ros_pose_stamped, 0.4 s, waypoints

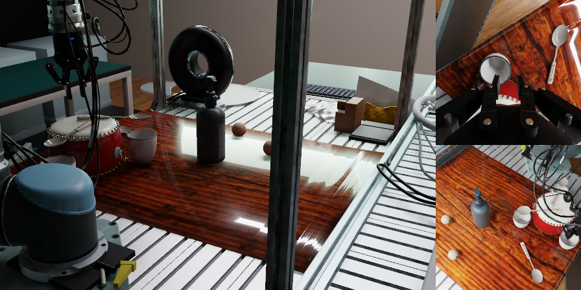R 415 354 152, 1 -4 -100, 87 -50 3, 30. Camera -516 -587 507, 81 45 -37, 49 -87 0
pose: {position: {x: 0.4147, y: 0.3540, z: 0.1523}, orientation: {x: 0.866, y: 0.500, z: -0.007, w: 0.019}}
gripper: {position: 0.0305}

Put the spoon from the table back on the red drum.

pose: {position: {x: 0.5300, y: 0.3073, z: 0.0562}, orientation: {x: 0.866, y: 0.501, z: -0.002, w: 0.001}}
gripper: {position: 0.0300}
